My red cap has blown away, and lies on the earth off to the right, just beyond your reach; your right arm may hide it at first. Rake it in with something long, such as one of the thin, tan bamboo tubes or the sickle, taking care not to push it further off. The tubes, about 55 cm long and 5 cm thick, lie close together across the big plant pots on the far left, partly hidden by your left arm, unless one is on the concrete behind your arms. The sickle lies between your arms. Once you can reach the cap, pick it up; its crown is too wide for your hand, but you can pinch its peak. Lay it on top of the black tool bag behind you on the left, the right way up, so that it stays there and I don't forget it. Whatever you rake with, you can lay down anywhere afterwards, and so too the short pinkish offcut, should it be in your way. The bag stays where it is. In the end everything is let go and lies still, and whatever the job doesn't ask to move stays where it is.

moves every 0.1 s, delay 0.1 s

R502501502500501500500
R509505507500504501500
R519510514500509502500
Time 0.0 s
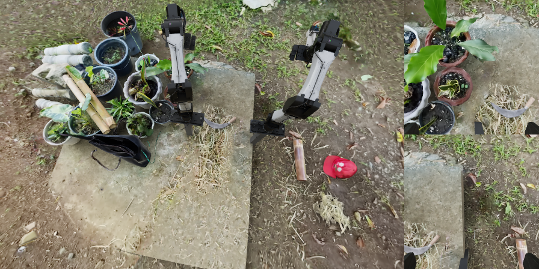C574 R628694411508587548599499485095 L480696430505588548599502486095

R533518523500515504500
R546527530500521506500
R559536534500527507500
R571543535502532507500
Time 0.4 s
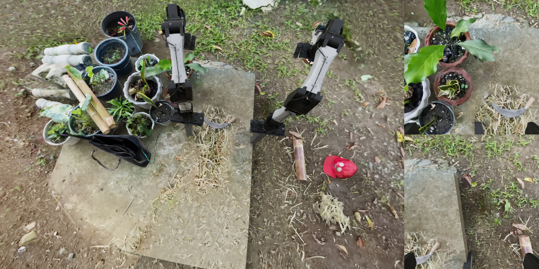C574 R638700417512589545595502470095 L480696430505588548599502486095

R583551531503537508500
R594559524504541508500
R604568514506544507500
R609578502507547507500
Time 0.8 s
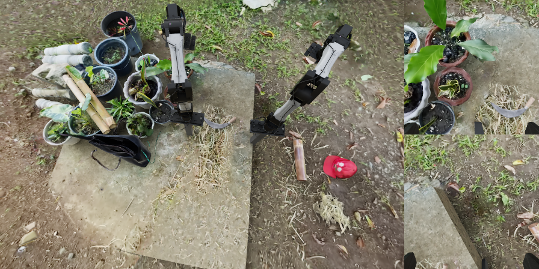C574 R665718424518591537577510437095 L480696430505588548599502486095

R612587486507550507500
R611594471508552506500
R576563478507537502500
R570567466508538501500
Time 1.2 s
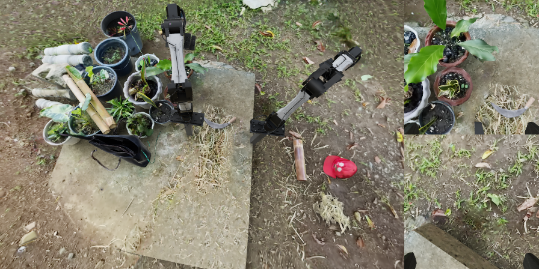C574 R699748416525593527535517408095 L480696430505588548599502486095

R570575452509542501500
R575599430509550502500
R553583439506539504500
R541585429506540503500
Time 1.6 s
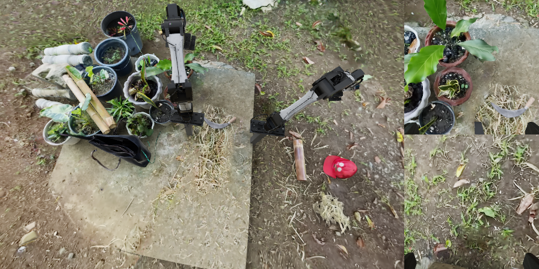C574 R720774398531593520492523403095 L480696430505588548599502486095

R535580427507542500500
R530593412509548499500
R515576428506537501500
R500577421505539501500
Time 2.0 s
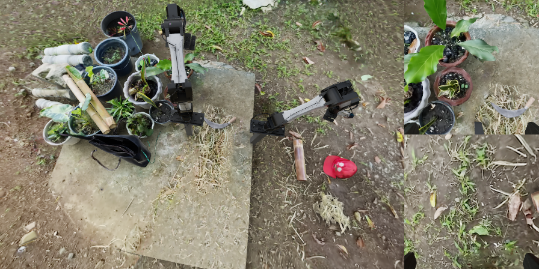C574 R729802372533594511452527417095 L480696430505588548599502486095

R495571424505540498500
R487579419506543497500
R468587411506546500500
R456581414505545501500
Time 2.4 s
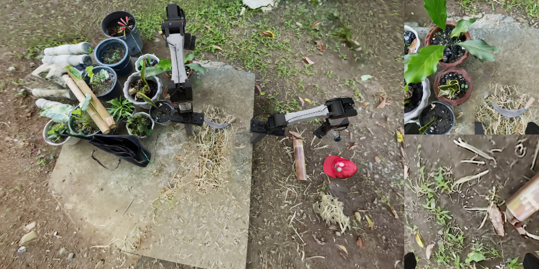C574 R726826347534594503422530444095 L480696430505588548599502486095

R456566430504541498500
R462552445503535496500
R466542458503530496500
R468534467502525497500
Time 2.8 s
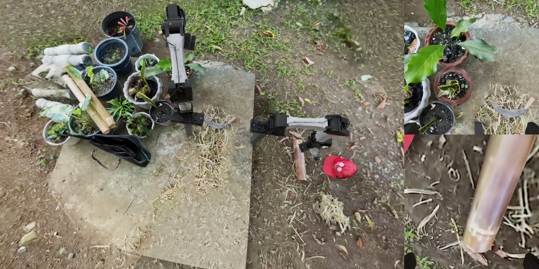C574 R710848323531595494406529483095 L480696430505588548599502486095

R471526476501520498500
R478518484500514499500
R485511491499509500500
R490507496499505500500
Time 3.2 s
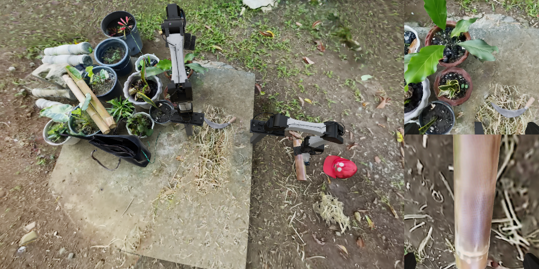C574 R704855316532594491405532501095 L480696430505588548599502486095

R490506498499503501500
R488507499499503503500
R486508500499502504500
R485508500499502504500
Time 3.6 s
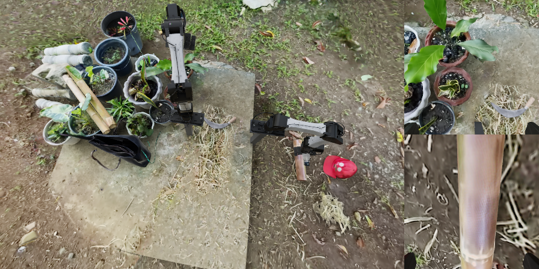C574 R705855315534593490406535503095 L480696430505588548599502486095

R486508500499502504500
R489507500500501503500
R494503500
R498500499
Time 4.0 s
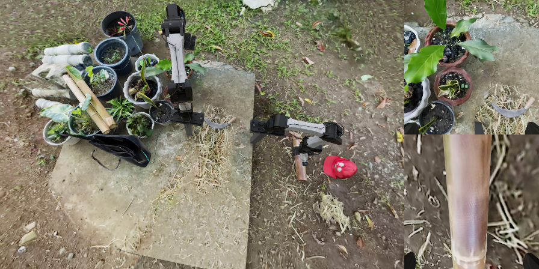C574 R702857315532594489405532504095 L480696430505588548599502486095

R500499500
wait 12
R502499500
R502499500
R502499500
R506507498500500501500
R510514497
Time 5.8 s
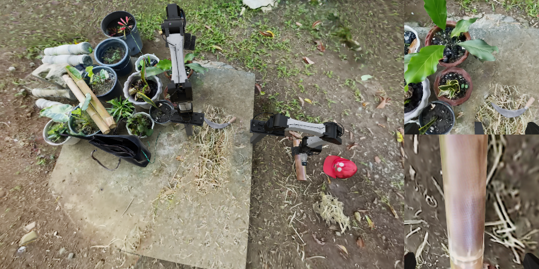C574 R701857316531595489405531504095 L480696430505588548599502486095

R515526495501500503500
R509539496501499507500
R500548497502499511500
R495549498503499512500
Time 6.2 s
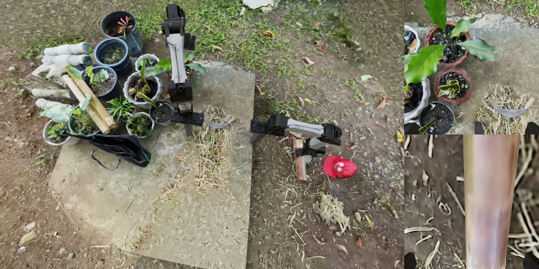C574 R712862313533594488406534504095 L480696430505588548599502486095

R491546499503499511500
R490542500502499510500
R489538502502499508500
R489535503502498507500
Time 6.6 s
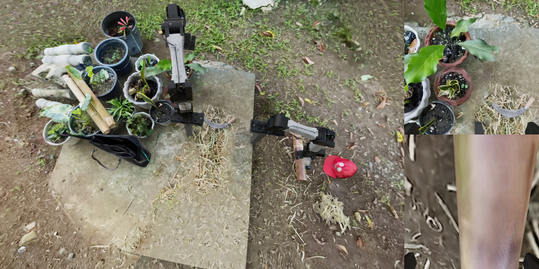C574 R715874311528595489404529505095 L480696430505588548599502486095

R489531502501498506500
R491527502501499504500
R493522502501499503500
R494518501
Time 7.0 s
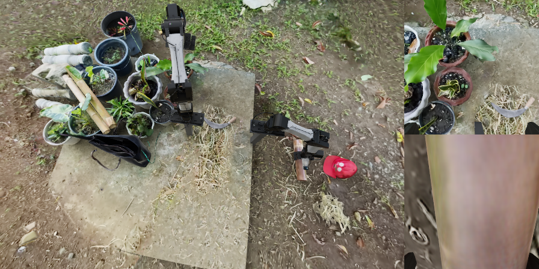C574 R715882311525596490403525505095 L480696430505588548599502486095

R493513502
R492510502
R491508502501499502460
R492508502501499501460
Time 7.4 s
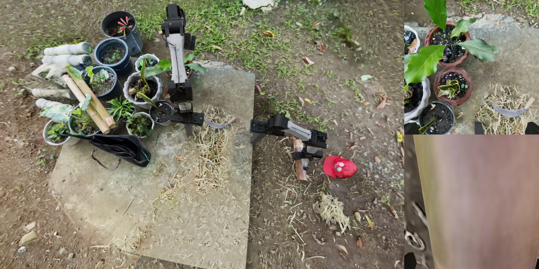C574 R715884311523597490403524505085 L480696430505588548599502486095

R495507501500499500460
R497507501500499500460
R497507501500499500460
R497507501500499499460
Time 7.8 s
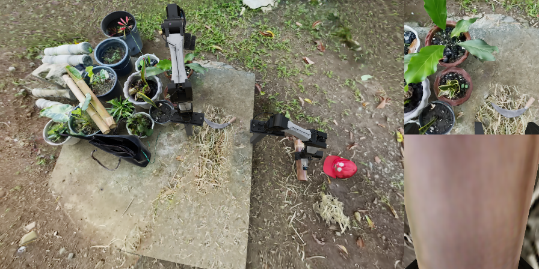C574 R714885311522597490403523505072 L480696430505588548599502486095

R497501501
R497495501
R495486498
R497476495500501500490
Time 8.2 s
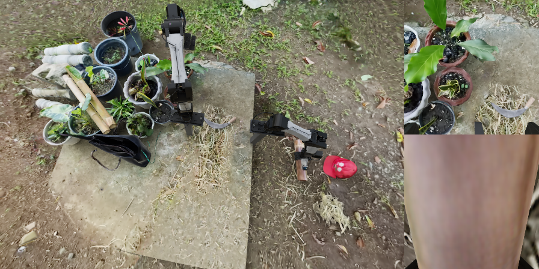C574 R714885311524597490403524505072 L480696430505588548599502486095

R497467484500504501490
R505458472499506498490
R514454459498510494490
R523453451497511491490
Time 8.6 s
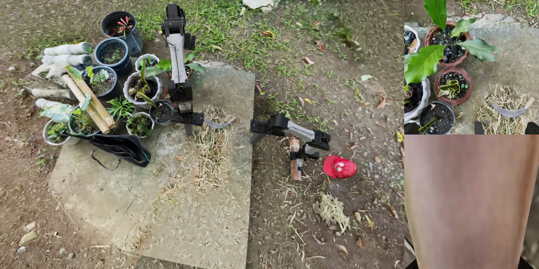C574 R701882309514599492401515509072 L480696430505588548599502486095

R526457453496510490490
R519463454496510491490
R510468456497510493490
R504472454497511495490
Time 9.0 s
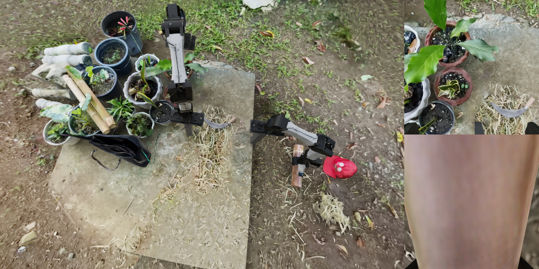C574 R700874296516598489404518521072 L480696430505588548599502486095

R509475464497508495490
R509475463497508495490
R506474460497509495490
R502474455497510495490
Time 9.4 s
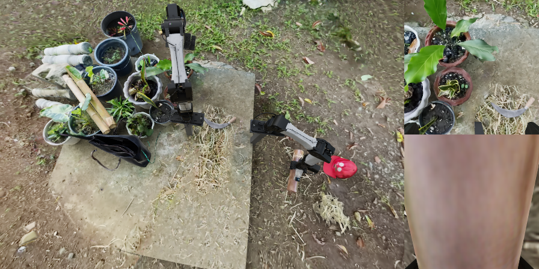C574 R694873287515598488406518531072 L480696430505588548599502486095

R505475459496509495490
R502476458496509495490
R500477459496509495490
R497477455496510495490
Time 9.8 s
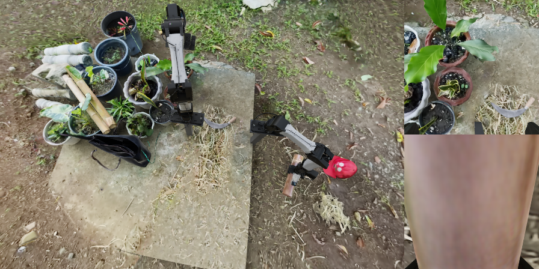C574 R688872278513598486410518541072 L480696430505588548599502486095

R502477460496508495490
R499478457495509495490
R497479456495509495490
R493479453495511495490
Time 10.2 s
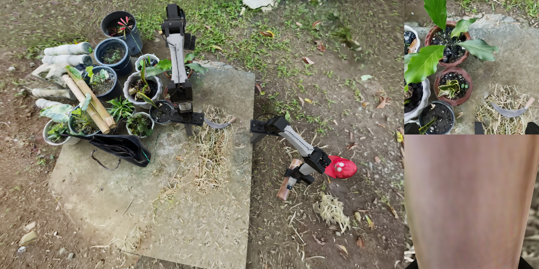C574 R680872270511598485415517551072 L480696430505588548599502486095

R499480459495508495490
R495481458495509495490
R493483458495509496490
R488485455495510496490
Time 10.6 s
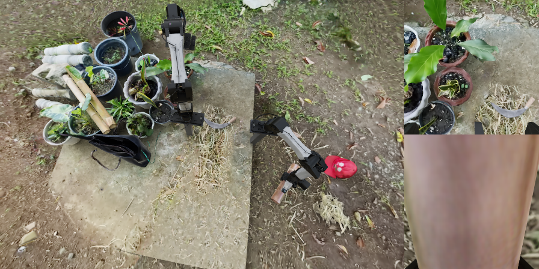C574 R672872262510598484422517559072 L480696430505588548599502486095

R495486462495508496490
R488491464495509497490
R483497468496509498490
R479501470497509498490
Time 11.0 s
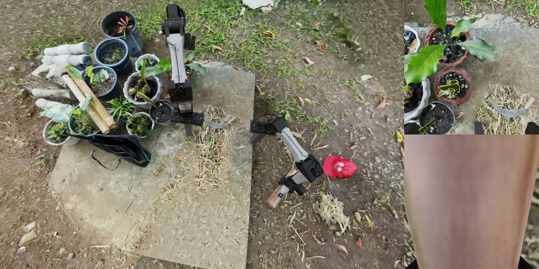C574 R666871252510598480429521567072 L480696430505588548599502486095

R476507473498509499490
R474511480499509500490
R478513486500507500490
R487509492500504500490
